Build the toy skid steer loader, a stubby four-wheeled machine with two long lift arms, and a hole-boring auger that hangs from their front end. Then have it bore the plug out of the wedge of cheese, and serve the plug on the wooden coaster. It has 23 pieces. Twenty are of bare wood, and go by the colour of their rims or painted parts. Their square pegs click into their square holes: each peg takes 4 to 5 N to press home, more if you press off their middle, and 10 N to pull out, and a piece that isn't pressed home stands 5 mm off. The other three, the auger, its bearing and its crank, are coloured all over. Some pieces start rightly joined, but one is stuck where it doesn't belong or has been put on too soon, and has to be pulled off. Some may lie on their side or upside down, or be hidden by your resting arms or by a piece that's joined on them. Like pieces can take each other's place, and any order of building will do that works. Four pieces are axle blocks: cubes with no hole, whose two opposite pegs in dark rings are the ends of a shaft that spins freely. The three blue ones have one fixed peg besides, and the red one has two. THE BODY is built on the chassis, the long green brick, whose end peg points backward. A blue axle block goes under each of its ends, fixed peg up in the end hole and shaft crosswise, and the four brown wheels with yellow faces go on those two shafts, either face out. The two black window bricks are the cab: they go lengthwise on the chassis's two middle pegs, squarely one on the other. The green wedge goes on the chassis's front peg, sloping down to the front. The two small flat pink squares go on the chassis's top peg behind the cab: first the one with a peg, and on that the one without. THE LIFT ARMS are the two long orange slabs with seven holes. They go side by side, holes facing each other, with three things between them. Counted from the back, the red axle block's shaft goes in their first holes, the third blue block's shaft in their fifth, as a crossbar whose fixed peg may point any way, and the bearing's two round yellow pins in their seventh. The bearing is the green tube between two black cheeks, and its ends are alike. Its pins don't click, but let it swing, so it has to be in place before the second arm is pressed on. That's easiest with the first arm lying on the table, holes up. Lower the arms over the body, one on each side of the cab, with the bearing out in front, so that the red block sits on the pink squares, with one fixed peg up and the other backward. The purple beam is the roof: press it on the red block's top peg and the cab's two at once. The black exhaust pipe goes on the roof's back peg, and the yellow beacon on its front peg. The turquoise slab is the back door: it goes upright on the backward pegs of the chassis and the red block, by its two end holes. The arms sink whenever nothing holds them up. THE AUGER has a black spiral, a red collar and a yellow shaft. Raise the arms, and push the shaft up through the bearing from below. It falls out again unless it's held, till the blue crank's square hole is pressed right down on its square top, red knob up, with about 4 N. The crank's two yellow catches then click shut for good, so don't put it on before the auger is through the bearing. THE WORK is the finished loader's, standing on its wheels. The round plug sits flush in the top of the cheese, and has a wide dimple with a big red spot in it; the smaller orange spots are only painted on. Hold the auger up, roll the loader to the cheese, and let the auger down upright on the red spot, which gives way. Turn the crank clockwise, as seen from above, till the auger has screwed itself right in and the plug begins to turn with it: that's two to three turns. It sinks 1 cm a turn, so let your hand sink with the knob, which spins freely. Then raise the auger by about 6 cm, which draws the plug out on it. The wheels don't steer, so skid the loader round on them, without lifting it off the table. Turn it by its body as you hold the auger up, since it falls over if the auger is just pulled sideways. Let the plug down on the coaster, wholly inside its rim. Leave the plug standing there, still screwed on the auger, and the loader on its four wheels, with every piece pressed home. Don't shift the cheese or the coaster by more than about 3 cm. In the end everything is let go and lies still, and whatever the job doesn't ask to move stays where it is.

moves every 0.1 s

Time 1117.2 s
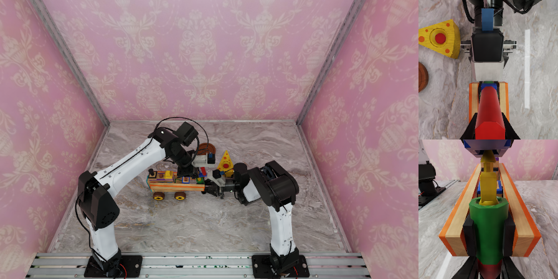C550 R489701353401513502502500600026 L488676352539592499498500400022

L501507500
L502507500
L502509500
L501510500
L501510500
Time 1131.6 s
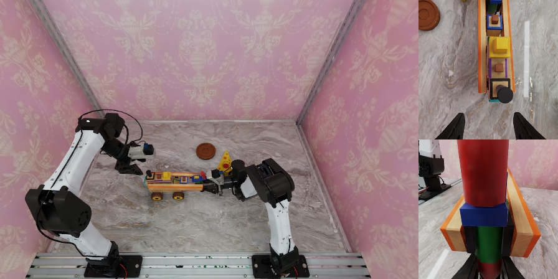C550 R487701354401510494493491599026 L435666355544590500501500400057

R501511498493502497490 L504492491499502494500
R502511498493502497490 L505492491499501494500
R502511498493502497490 L505492491498501494500
R502511498493502497490 L505492491498501494500
R501511498493502497490 L504493492499501495500
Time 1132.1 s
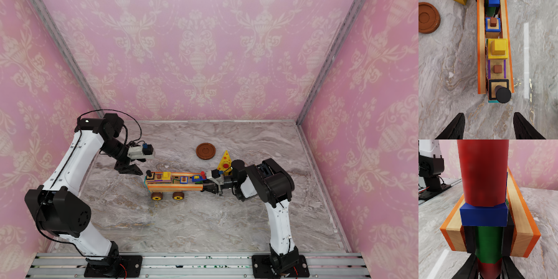C550 R487701354401510494493491599026 L436665354546589500500500400057

R501511498493502497490 L504494494499500496500
R502511498493502497490 L503496496
R502511498493502497490 L501499498
R502511498493502497490
R502511498493502497490 L499502501
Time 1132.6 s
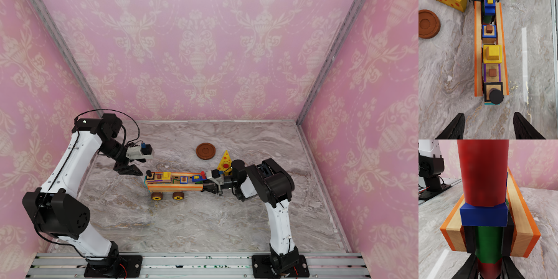C550 R487701354401510494493491599026 L437663353549587499500499400057

R502511498493502497490 L499502501
R501511498493502497490 L500502501
R501511498493502497490 L500502501
R502511498493502497490 L500502501
R502511498493502497490 L500502501
R502511498493502497490
R502511498493502497490
R502511498493502497490
R502511498493502497490 L499500497503500500500
R501511498493501497490 L499499494506499499500
R501511498493502497490 L503510495506499499500
R501511498493502497490 L507515500507500499500
R502511498494502497490 L509517506506500499500
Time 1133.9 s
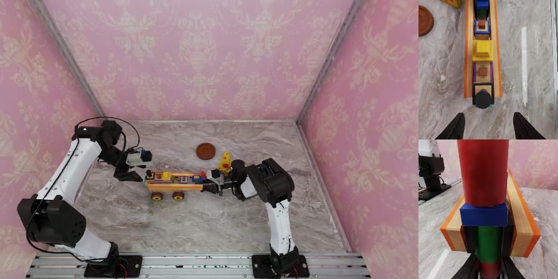C550 R487701354401510493493491599026 L437668349549587499500499400057

R502511498494502497490 L509518510505500499500
R502511498494502497490 L510514510505500499500
R502511498494502497490 L509512509505500499500
R502511498494502497490 L509509508505500500500
R502511498494502497490 L508506507505500500500
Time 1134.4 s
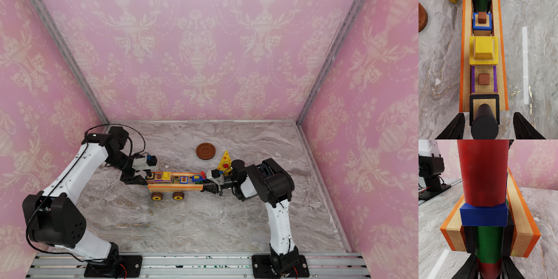C550 R487701354401510493493491599026 L439676350549587499500499400057

R501511498494502497490 L506504507505499500500
R501511498494502497490 L505504506505499500500
R502511498494502497490 L504504505505499500500
R502511498494502497490 L505504505505500500500
R502511498494502497490 L504501506505500500500
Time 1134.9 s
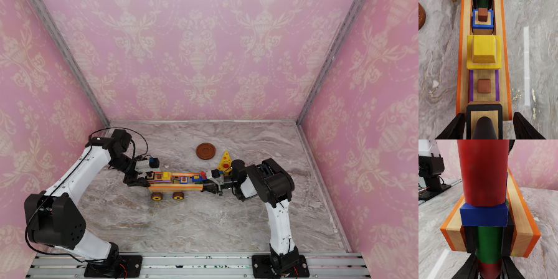C550 R487701354401510493493491599026 L440680350549587500501500400057

R502511498494502497490 L504499506504500500500
R502511498494502497490 L503497505504500500500
R502511498494502497490 L503497504504500500500
R501511498494502497490 L502497504504500500500
R501511498494502497490 L502496503503501500500
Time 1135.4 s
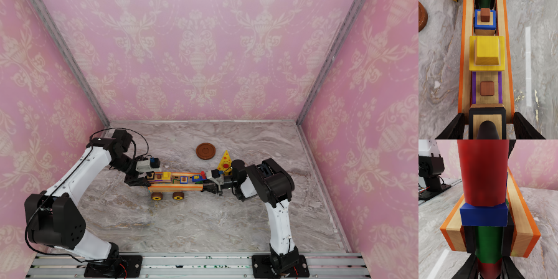C550 R487701354401510493493491599026 L441680351549587502501502400057

R502511498494502497490 L502496503
R502511498494502497490 L501497502
R502511498494502497490 L500497503
R502511498494502497490 L500497503
R502511498494502497490 L500497502
R502511498494502497490 L500497502
R501511498494502497490 L500497502
R502511498494502497490 L500498502
R502511498494502497490 L500498502
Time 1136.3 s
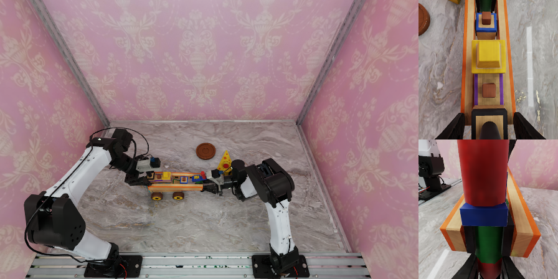C550 R487701354401510493493491599026 L441679351550587503500503400057

R502511498494502497490
R502511498494502497490
R502511498494502497490
R502511498494502497490
R501511498494502497490
R502511499496501498509 L499501499500500500467
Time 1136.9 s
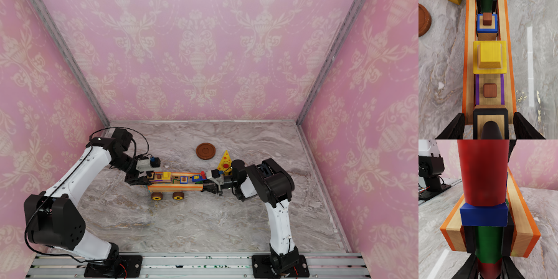C550 R487701354401510493493491599026 L441679351550587503500503400049

R502511500499500498500 L499501499500500500467
R502511500 L499501500500500500483
R502511500498501498500 L499501500500500500494
R502510500497502498526 L499501500500500500494
R502511501497503498526 L499501500500499500494
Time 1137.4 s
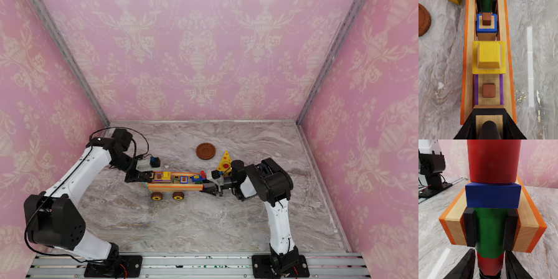C550 R488705354401512492491494599044 L441679351550587503500503400031

R501504501499502499514 L499501500500500500504
R500491503504501501500
R499487504505500502500
R499487503505500502500
R499487503504500502500
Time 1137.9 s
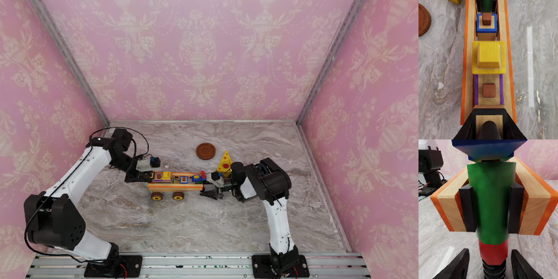C550 R488707353401513493493497600051 L441679351550587503500503400031

R499488503504500502500
R499490502503500502500
R499494501
R508496501
R516496501
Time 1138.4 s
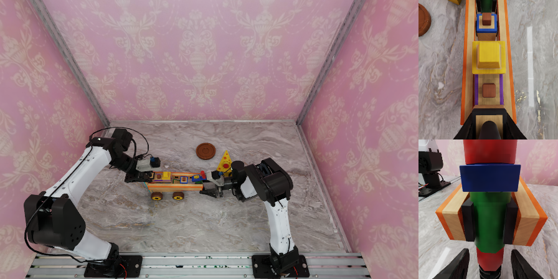C550 R489704355401512495494492600051 L441679351550587503500503400031

R525491499499500499500
R529487494498500499500
R529481489497501496500
R527478486495503494500
R523474484493507490489
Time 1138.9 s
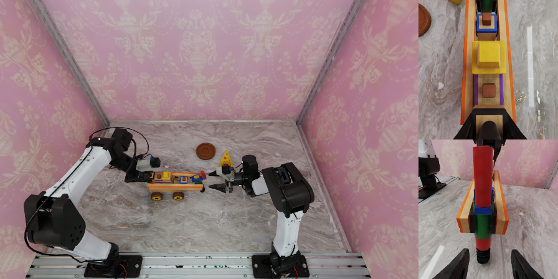C550 R499693356401514502501488599049 L441679351550587503500503400031

R519474483491511488489
R513491486490509489494
R510494488488512487500
R510495490485515485500
R508498491487512487500
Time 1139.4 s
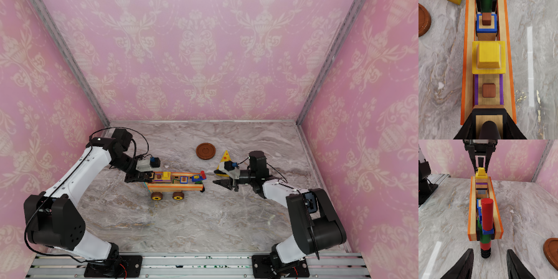C550 R504679353405526517514488598041 L441679351550587503500504400031

R505489491489514487500
R500488492488515486500
R498492494489512488500
R497486497491514488500
R496491499490515488500
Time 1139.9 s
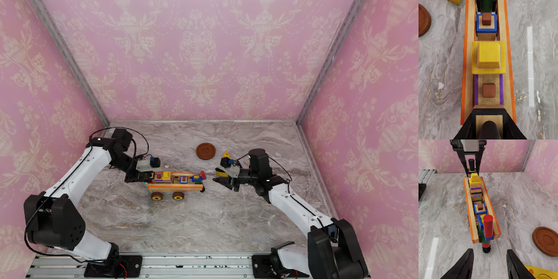C550 R504671350412539529527490596041 L441679351550587503500504400031

R495496498490514489500
R494494499492514489500
R494496502493514489500
R492497503494513490500
R493499504495512492500
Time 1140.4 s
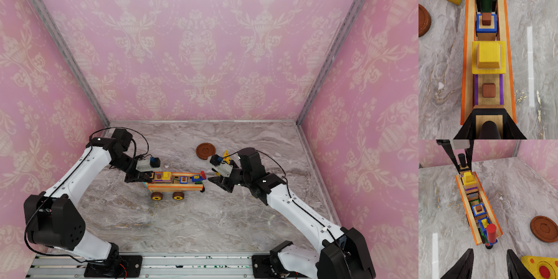C550 R500668348422551537538491592041 L441679351550587503500504400031

R494501505496511493500
R494501506496510493500
R494500506497508495500
R493502507498507496500
R493507507497506496500
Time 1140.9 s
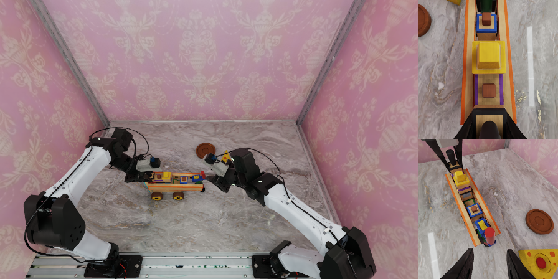C550 R499667349430556544546490588041 L441679351550587503500504400031

R493508506497504497500
R494504506498503498500
R495501505
R495499504
R494499503
